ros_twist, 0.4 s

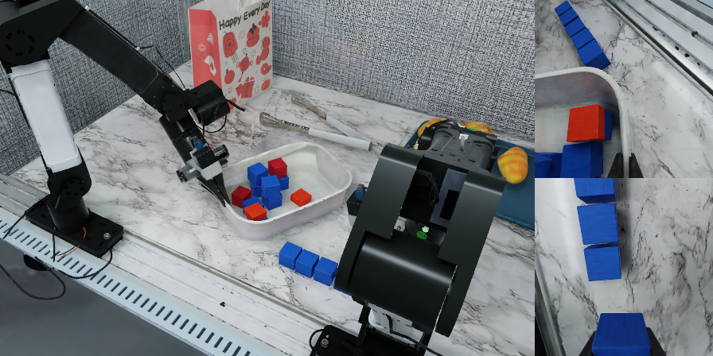R 148 -275 85, 3 18 -98, 100 -9 1, 30. L 158 64 64, -25 -74 -63, -83 50 -26, 6. Camera -366 -326 658, 67 38 -64, 49 -87 0

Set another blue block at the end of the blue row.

right_twist: {linear: {x: -0.008, y: 0.002, z: -0.038}, angular: {x: 0.00, y: 0.04, z: 0.00}}
right_gripper: {position: 0.015}
left_twist: {linear: {x: 0.000, y: 0.000, z: 0.000}, angular: {x: 0.00, y: 0.00, z: 0.00}}
left_gripper: {position: 0.001}
